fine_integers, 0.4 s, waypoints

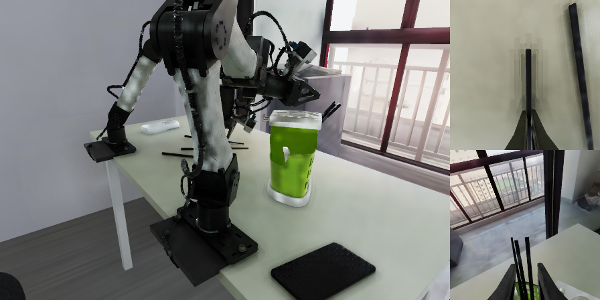R 362 -248 236, 90 -39 -21, -43 -89 -17, 25. L 339 102 18, -2 2 -100, -83 -56 1, 5. Camera -265 -705 362, 56 75 -36, 80 -60 0
36223,-24776,23600,22296,-6729,18774,2482,33886,10232,1801,-27738,14633,360,533

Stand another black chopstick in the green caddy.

34823,-26017,28320,22478,-6772,18611,2516,34104,8181,10297,-28060,15156,-957,60
